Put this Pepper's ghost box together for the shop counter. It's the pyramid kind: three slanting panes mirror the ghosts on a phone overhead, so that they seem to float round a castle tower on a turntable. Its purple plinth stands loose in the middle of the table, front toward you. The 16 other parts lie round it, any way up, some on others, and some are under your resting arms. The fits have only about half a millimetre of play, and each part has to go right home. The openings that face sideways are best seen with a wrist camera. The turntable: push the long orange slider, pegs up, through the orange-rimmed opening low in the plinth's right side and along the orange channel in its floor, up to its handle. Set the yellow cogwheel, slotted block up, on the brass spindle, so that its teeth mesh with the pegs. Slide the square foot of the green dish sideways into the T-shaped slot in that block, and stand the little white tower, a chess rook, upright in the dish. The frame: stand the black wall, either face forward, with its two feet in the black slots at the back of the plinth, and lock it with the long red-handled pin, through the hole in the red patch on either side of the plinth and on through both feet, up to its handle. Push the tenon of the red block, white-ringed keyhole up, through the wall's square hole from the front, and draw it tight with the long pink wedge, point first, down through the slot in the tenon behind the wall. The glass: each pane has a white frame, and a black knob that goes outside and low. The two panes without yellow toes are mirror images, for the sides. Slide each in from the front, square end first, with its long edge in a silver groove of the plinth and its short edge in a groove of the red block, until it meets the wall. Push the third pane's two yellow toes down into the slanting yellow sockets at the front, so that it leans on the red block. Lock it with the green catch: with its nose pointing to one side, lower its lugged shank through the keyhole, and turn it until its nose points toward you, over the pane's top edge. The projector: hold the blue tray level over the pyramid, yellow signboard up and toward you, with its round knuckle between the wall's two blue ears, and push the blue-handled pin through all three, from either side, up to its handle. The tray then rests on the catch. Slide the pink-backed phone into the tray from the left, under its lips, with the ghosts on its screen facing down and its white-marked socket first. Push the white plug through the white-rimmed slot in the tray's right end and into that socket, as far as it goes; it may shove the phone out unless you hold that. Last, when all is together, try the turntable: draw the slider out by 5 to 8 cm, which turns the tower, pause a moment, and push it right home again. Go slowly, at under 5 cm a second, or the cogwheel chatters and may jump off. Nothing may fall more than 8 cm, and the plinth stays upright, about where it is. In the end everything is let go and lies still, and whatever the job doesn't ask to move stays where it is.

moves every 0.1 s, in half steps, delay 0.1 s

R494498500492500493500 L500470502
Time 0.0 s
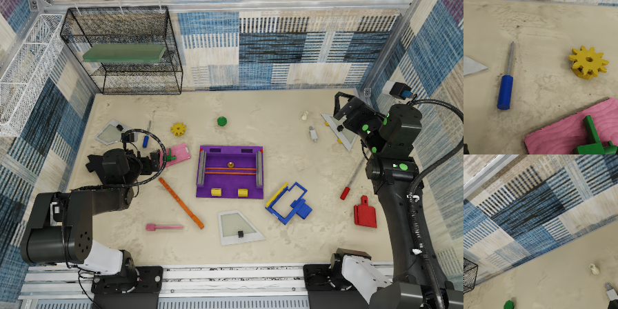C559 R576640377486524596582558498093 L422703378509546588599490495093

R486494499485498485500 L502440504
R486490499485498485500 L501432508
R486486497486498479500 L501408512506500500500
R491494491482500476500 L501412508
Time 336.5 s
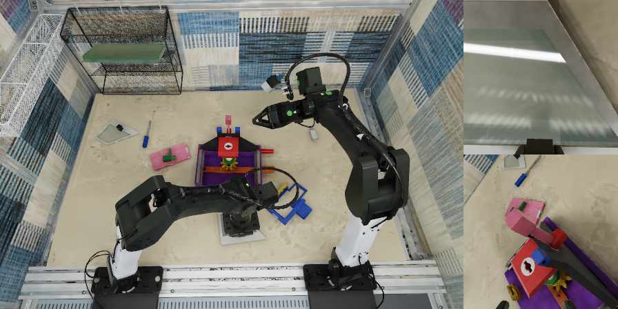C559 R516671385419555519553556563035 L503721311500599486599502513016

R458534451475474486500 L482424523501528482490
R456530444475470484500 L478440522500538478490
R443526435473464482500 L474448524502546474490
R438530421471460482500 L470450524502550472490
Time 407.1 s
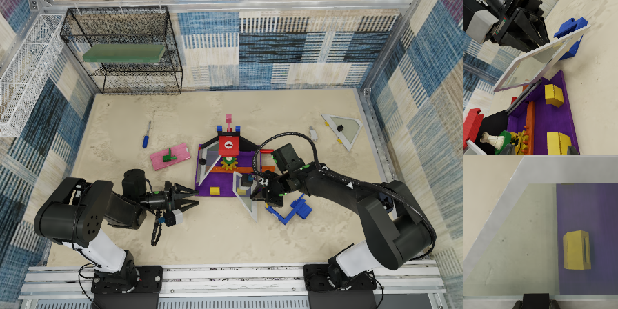C559 R513710337439579503504499600016 L471701334598514513496581441032

R504502500
R504502502
R506502500
R506502500
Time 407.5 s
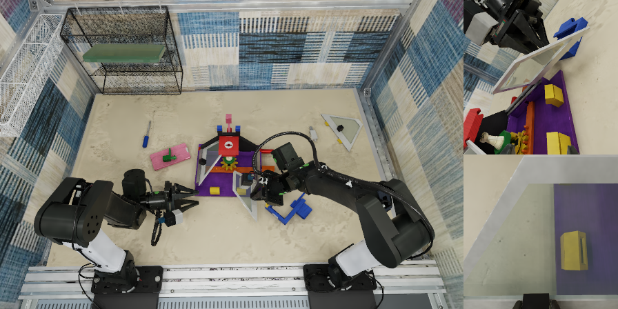C559 R513710338438579504504498600016 L471701334598514513496580441032

R506502498
R504504500
R506506498
R508506499
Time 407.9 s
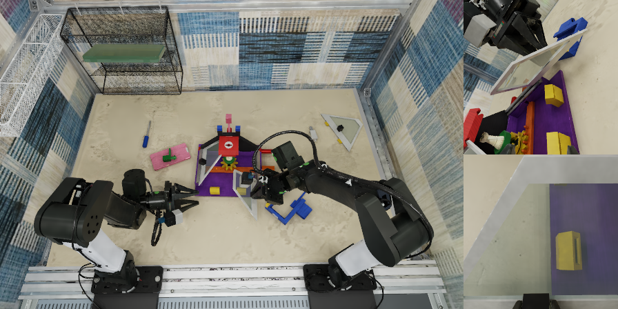C559 R513710339438579504504498600016 L471701334598514513496580441032

R508506499
R506506500
R506506498
R506506498
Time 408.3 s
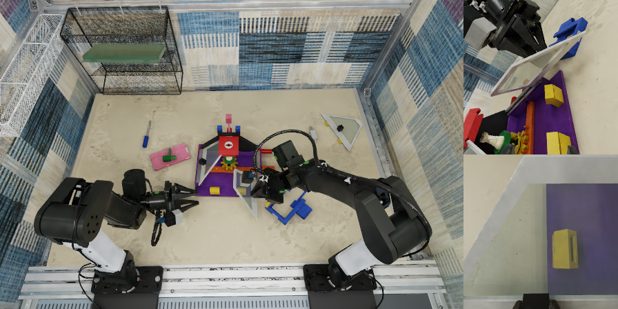C559 R514710340438579504504498600016 L471701334598514513496580441032

R506506500
R506506500
R504504502
R504504500
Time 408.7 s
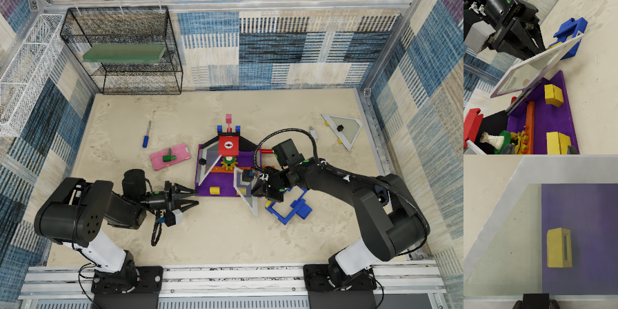C559 R514711342438579504504498600016 L471701334598514513496580441032

R504504498
R504504494
R505504492
R505504492
